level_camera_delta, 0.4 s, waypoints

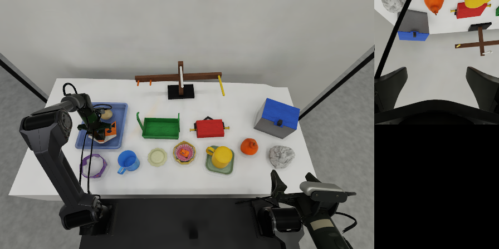R 317 536 107, 2 45 89, -100 -7 6, 99. L -399 811 346, 1 96 -27, -100 0 -4, 24. Camera 859, 2 89 46, 100 -2 0

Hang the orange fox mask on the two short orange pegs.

L499490502499499500476
